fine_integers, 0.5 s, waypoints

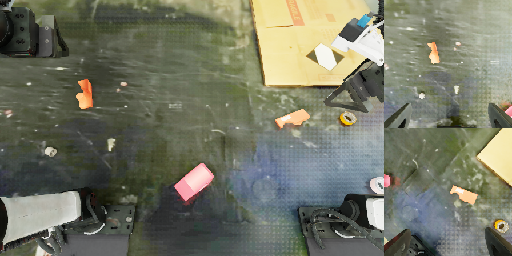R 247 -252 233, 23 36 -90, 68 -72 -11, 91. L 277 358 308, 46 1 -89, 2 -100 0, 94. Camera -30 61 595, 45 1 -89, 1 -100 0
24651,-25236,23277,-26514,-10136,-5166,9095,27665,35783,30763,-30516,-389,-7411,9400

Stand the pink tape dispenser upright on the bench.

20595,-11764,15700,-16553,-18351,-5453,8622,27665,35783,30763,-30517,-389,-7411,9400
